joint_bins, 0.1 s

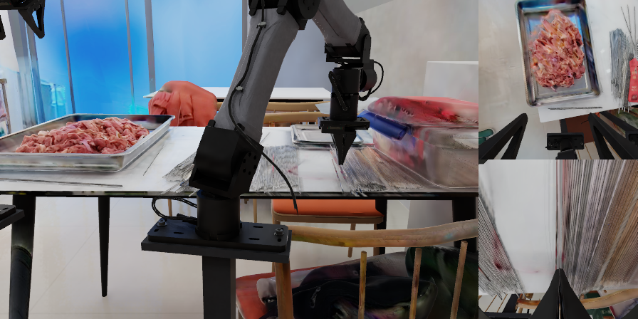R joints -29 120 93 -63 1 -34, 347 -424 36, -1 0 -100, 7 -100 0, 1. L joints 12 77 100 -85 7 11, 278 268 305, 47 -2 -88, -2 -100 1, 92. Camera -524 -353 262, 95 17 -26, 18 -98 0

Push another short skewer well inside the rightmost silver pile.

128 128 128 128 128 128 0 128 128 128 128 128 128 255
